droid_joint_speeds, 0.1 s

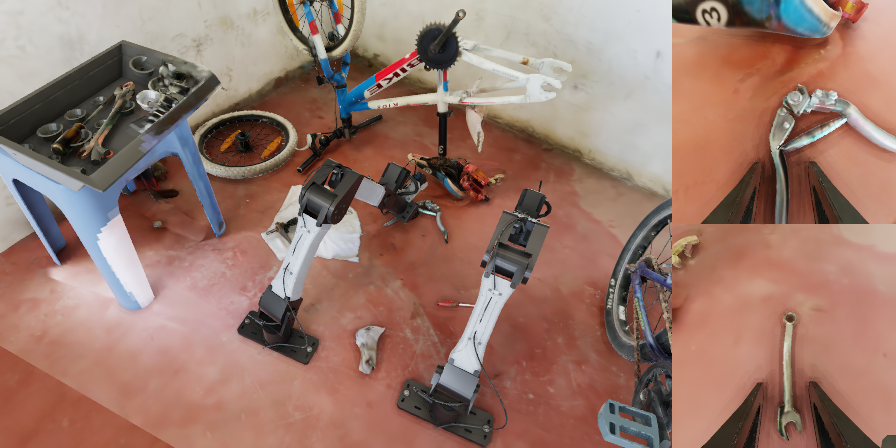R joints -5 136 97 -7 4 4, 605 -269 14, 69 -13 -72, -18 -98 1, 45. L joints -13 129 84 -1 9 9, 548 59 14, 63 -30 -71, -42 -91 0, 45. Camera -431 -162 983, 62 30 -72, 43 -90 -1

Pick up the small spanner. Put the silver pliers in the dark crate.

[0.00, -0.03, -0.02, 0.07, 0.01, 0.00, 0.57, 0.00, 0.00, 0.00, 0.01, 0.04, 0.02, 0.56]
